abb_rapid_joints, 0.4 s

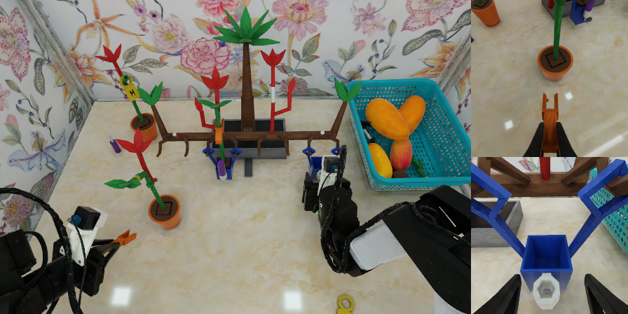R joints 29 113 32 61 28 9, 415 -169 54, 95 -2 -30, -1 -100 1, 62. L joints 25 32 29 -49 36 38, 197 287 137, 70 -32 -64, -43 -91 -1, 13. Camera -2 -1 710, 59 7 -80, 4 -100 -5
T_ROB_R: MoveAbsJ [28.6,112.7,31.8,61.0,27.9,8.7], vmax, fine, tool0;
T_ROB_R: g_MoveTo 61.6;
T_ROB_L: MoveAbsJ [25.0,32.4,28.7,-49.3,35.9,37.8], vmax, fine, tool0;
T_ROB_L: g_MoveTo 13.4;

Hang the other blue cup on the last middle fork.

T_ROB_R: MoveAbsJ [27.6,116.3,34.9,59.7,25.7,8.0], vmax, fine, tool0;
T_ROB_L: g_MoveTo 0.0;
